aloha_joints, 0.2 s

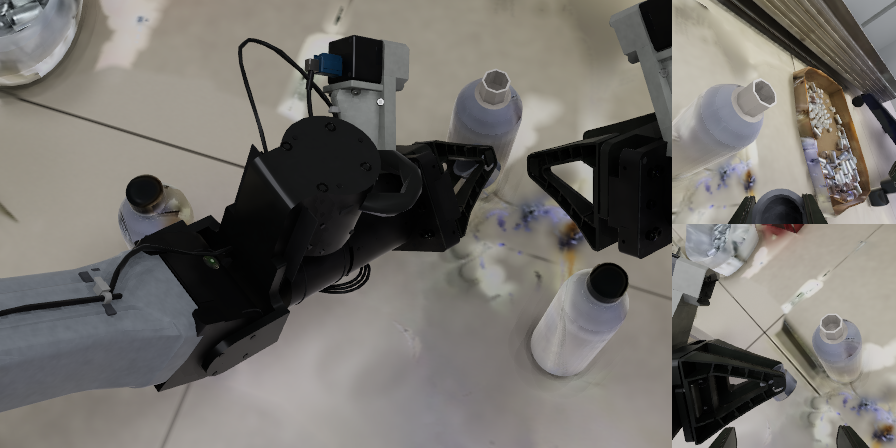R joints 14 64 50 -27 -28 4, 297 -155 211, 53 61 -58, 51 -78 -36, 55. L joints -52 104 55 29 0 -51, 323 -95 154, 59 -74 -34, -33 -60 73, 26. Camera -4 -2 751, 42 1 -91, 1 -100 0
[-0.900, 1.808, 0.963, 0.499, -0.001, -0.887, 0.28, 0.250, 1.122, 0.871, -0.465, -0.481, 0.068, 0.60]

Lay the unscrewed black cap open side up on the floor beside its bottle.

[-0.904, 1.846, 0.945, 0.439, -0.051, -0.649, 0.00, 0.314, 1.139, 1.011, -0.676, -0.311, 0.157, 0.60]
